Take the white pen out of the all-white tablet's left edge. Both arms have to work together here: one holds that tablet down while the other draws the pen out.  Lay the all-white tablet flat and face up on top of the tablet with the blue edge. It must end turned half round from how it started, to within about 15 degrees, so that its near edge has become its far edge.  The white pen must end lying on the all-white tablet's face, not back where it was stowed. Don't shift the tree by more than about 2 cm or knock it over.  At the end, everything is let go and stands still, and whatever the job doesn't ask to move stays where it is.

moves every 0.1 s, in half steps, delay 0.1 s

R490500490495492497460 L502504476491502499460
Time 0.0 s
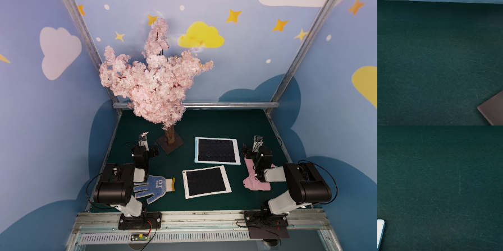C550 R601707378508539592600496494095 L441700381488537592599507511095

R481500480490482494460 L505506455485502498460
R470498469485472489460 L510508427476504498460
R460496461482466487460 L512510415472504496460
R465506461482470487460 L512520424471504495460
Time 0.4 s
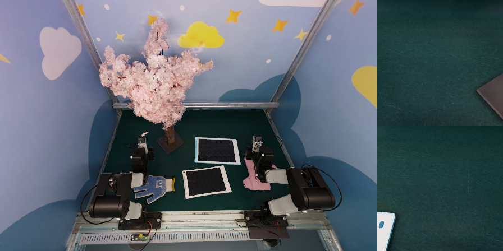C550 R599705376502541591600493501037 L441699374488542590599507510037

R463516456477466487473 L517536418462504494472
R461522452474464485490 L523544412456506493488
R463518456476468486500 L522542418460506493500
R460512456476466486500 L525540413459504495500
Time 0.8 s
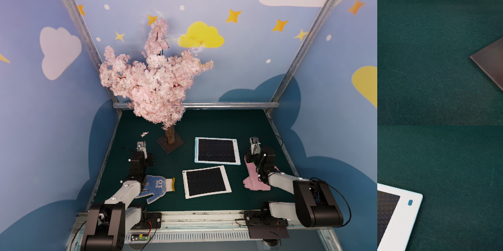C550 R594704371492548587598488516000 L443699364490551585600506508000

R459510458476464486500 L532544408455504495500
R463504465479466488500 L529536417461502496500
R458498464481464489500 L529524417461498496500
R456498461479462488500 L531512418462494499500
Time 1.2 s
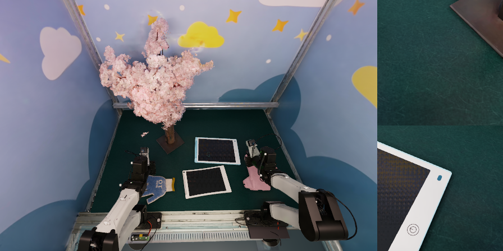C550 R590706365483558580594485531000 L449704352496565576600504501000

R461496464483466490500 L525504432469492498500
R460494461482464487500 L525502429468488500500
R458496457480462486500 L527504425463486500500
R460494461483466490500 L525498436469488501500
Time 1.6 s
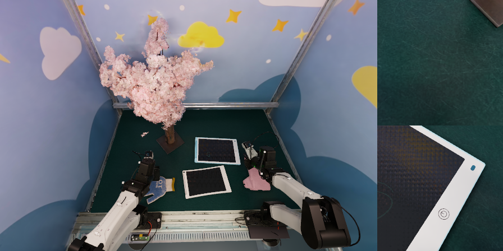C550 R585706360475566571587483547000 L457705342499576565600503498000

R459492458483464490500 L527496437469486501500
R460494454479462488500 L529498434466484503500
R464492458483466490500 L525498445470484504500
R461490455483464490500 L528494447471482502500
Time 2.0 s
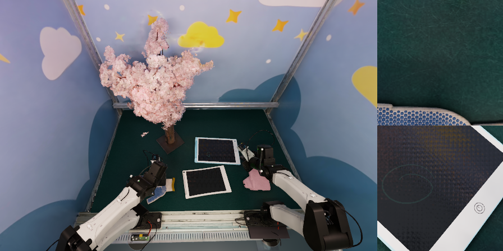C550 R580705356468573560577483561000 L466705333501586552600502496000

R460494449479462488500 L533492447468480503500
R465492457483468490500 L528488459476484502500
R464492454481464489500 L536486461474484501500
R462498446476462489500 L544490456468484500500
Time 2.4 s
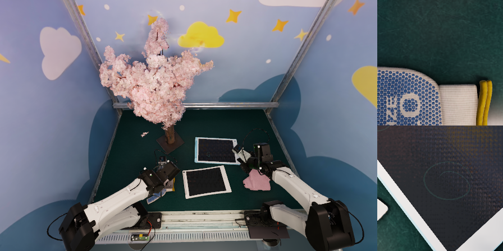C550 R575704351464579549565483574000 L473705327498592539600502499000

R469498454480468491500 L537490464475488499500
R466496451478466490500 L543490465470488499500
R465498445476462489500 L548488461466486499500
R470496455480470491500 L539490469472490500500
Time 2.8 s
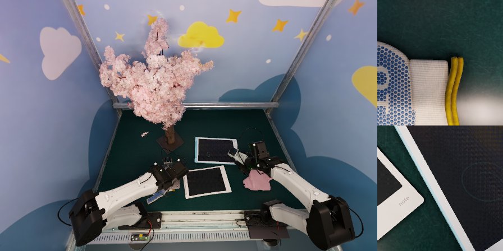C550 R570704346462585537552487584000 L482705323498596526600501503000

R473496455480470491500 L541490468472492500500
R476496454480472491500 L532492468471492502500
R471494454480470491500 L539488469471492502500
R482494462483478493500 L524492475477494503500
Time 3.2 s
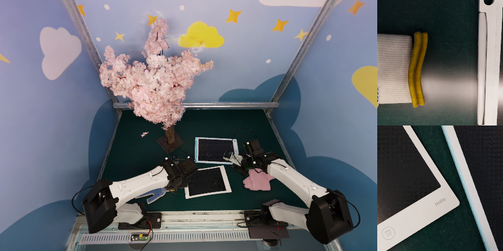C550 R565704341462589524538491592000 L491704321500599514600499505000

R486496464485480494500 L515492474480494502500
R488496468485482494500 L511492476481496505500
R486494469486482496500 L515490478481496505500
R488492472488484497500 L512490479484496504500
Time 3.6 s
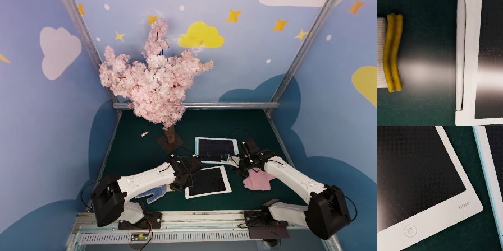C550 R563704338464592516530495595000 L496704319501600506600498507000

R490492473488486497500 L508492479484496504500
R488492472488486497500 L505492480485498505500
R488492472488486497500 L506492482484498507500
R488492472488488497500 L506492482484498507500
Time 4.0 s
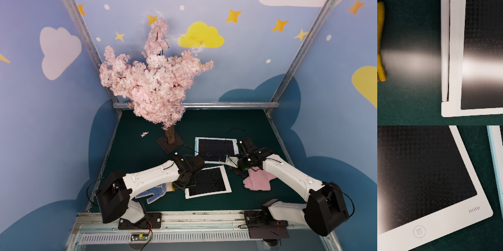C550 R561704337465593512524497597000 L499704318502600501600498508000

R492492477489490498500 L498492483489498507500
R495494481491492499500 L494494483492498507500
R498494483493494500500 L488494484493498508500
R497492485493496500500 L487494486493498508500
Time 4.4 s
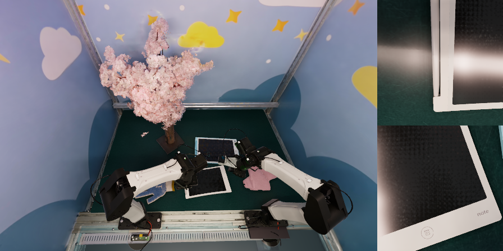C550 R561703335466593509521498598000 L501704318503600498600497508000

R497492485493496500500 L486494488493498508500
R497492485493496500500 L486494488493498508500
R496494486495496501500 L488494489496498507500
R497498489 L491496492497500505500
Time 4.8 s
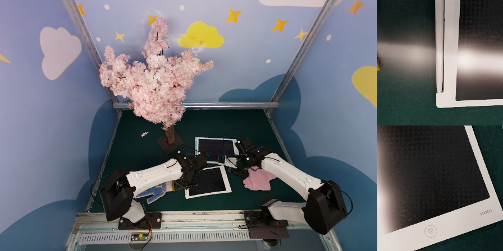C550 R560703335466594508520499598000 L500703317501600496600499509000

R500500493 L494498494
hold
hold
hold
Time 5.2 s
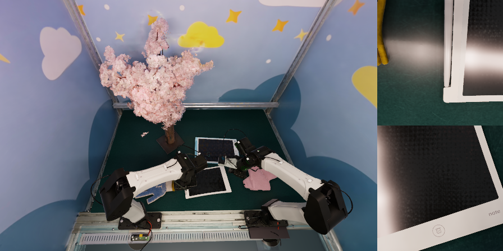C550 R560703333465594505519501598000 L499703316499600495600501509000

hold
R481520493 L506530501
R463542484 L511560502
R463548484 L511564502
R469562487499508497500 L511572502
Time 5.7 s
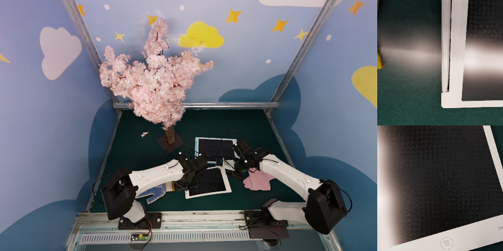C550 R556705330464593504515502599000 L500707316498600494600502509000

R471560497504512498500 L515564506
R478552501504512498500 L513554505503500495500
R484548504505512499500 L510550506
R491544511505512499500 L510542506
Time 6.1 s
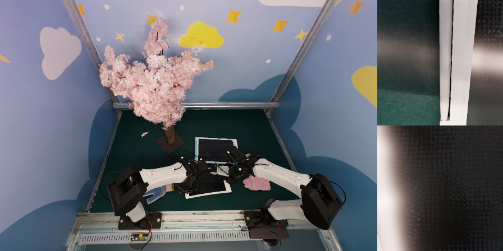C550 R551713327465594502515504599000 L501716316498600494600503509000

R497538510505510499500 L505536503
R501536510504508498500 L502532501
R504532509505508499500 L503528499
R505530507504506498500 L501522498
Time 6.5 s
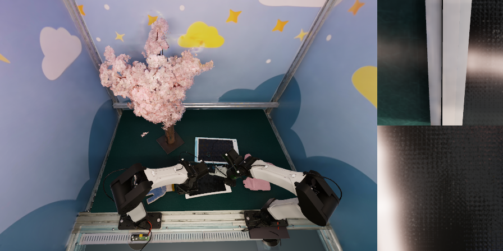C550 R550717328464593504517503598000 L502720316499600495600502509000

R507530504504506498500 L498524499
R506528506504506498500 L497526498
R507524504502506497500 L495524497
R507526504502506497500 L495518497
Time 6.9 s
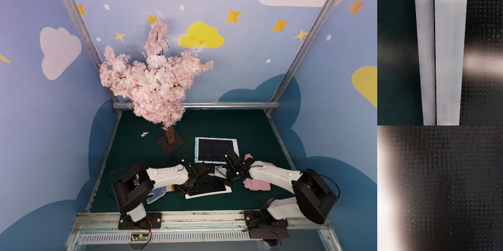C550 R550720328464593504518502598000 L502722316499600495600501509000

R508528502502506497500 L495512497
R508530502502504497500 L495512497
R509526501502504497500 L493512496
R508520502502504497500 L493510496
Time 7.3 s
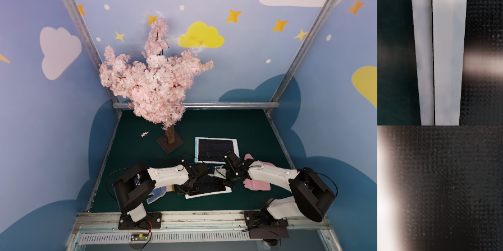C550 R550722328464593504518502598000 L502723317500600495600501509000

R508514502502504497500 L493510496
R509514501502504497500 L493510496
R509514501502504497500 L493510496
R509514501502504497500 L493508496
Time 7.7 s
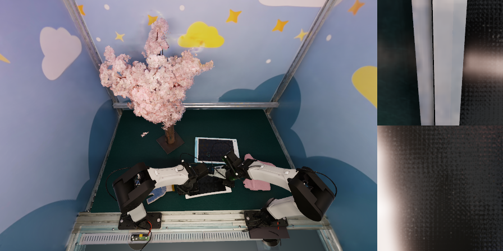C550 R549722328464593505518502598000 L502723317500600495600500509000

R510514499500504496500 L493510496
R509514501500504496500 L493510496
R509514501500504496500 L486506496
R509514501500504496500 L480502498
R510514499500504496500 L470504496
R510514499500504496500 L463504492
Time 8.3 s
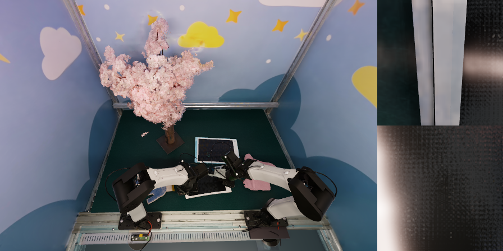C550 R549722328463593505518502598000 L502723317501600496600499509000

R510514499500504496500 L461504491
R510514499500504496500 L455504490496500507500
R510514499500504496500 L453504489497502510500
R509512501500504496500 L450504490497502510500
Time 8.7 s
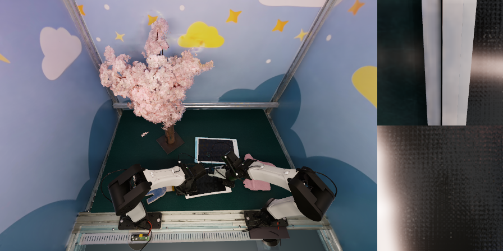C550 R549722328463593505518502598000 L501723317504600497600496509000

R510514499500504496500 L453504489496502511500
R510514499500504496500 L454504492497500510500
R510514499500504496500 L452502491497500510500
R510514499 L452502491497500510500
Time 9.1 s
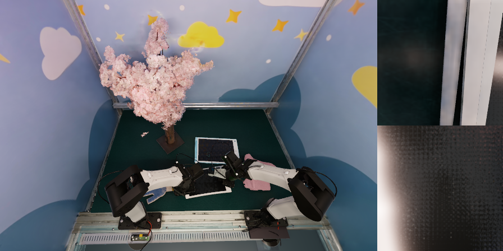C550 R549722328463593505518502598000 L499724316504600497600496509000

R510514499500504496500 L457502491497502510500
R509514501 L463502492497502510500
R509512501 L474498497498502508500
R510514499 L485494503
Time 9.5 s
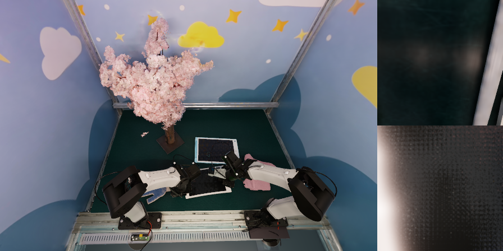C550 R549722328463593505518502598000 L495725314501600494600500509000

R510514499 L488494505
R510514499 L490494506
R510514499 L491494504
R509512501 L495494504
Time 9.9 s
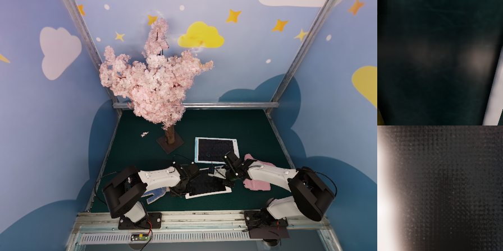C550 R549722328463593505518502598000 L493725314499600494600501509000

R510514499 L498496503
R510514499
R510514499
R510514499
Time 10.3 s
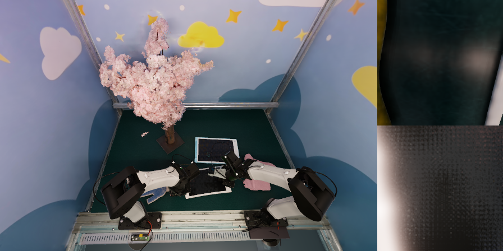C550 R549722328463593505519502598000 L493724315499600495600501508000

R510514499
R509512501 L500492500
R510514499 L500482500
R510514499 L502472501
R510514499 L503464502
R510514499 L517468503501506498516
R510512499 L526476503501512498516
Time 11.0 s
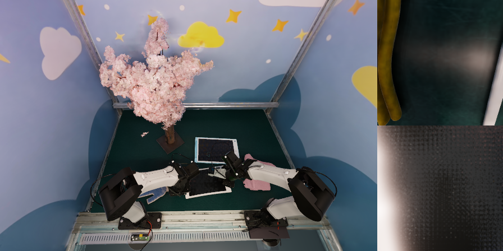C550 R549722328463593505519502598000 L492721315499600495600501508001

R510514499 L530492501501512498512
R510514499 L528502500500508500500
R509514501 L527512497
R510514499 L525512501
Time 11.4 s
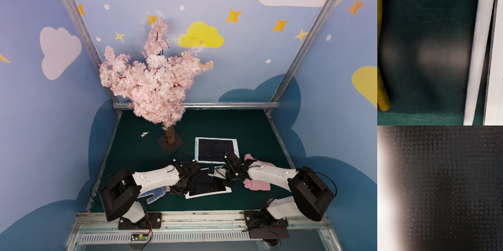C550 R549722328463593505519502598000 L495719315499600495600501505014

R510512499 L526512503
R510514499 L525514505
R510514499 L525516505
R510514499 L523516504
